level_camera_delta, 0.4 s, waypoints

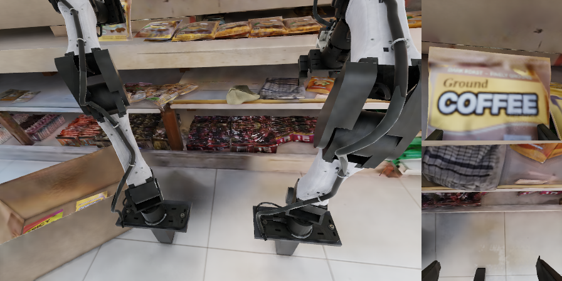R 288 249 512, 7 88 47, 99 -1 -15, 92. L -345 80 784, 6 23 97, 100 -6 -4, 72. Camera 736, -5 66 75, 100 7 0

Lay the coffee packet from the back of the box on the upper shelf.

R500500500500500500501 L495535520488498506497
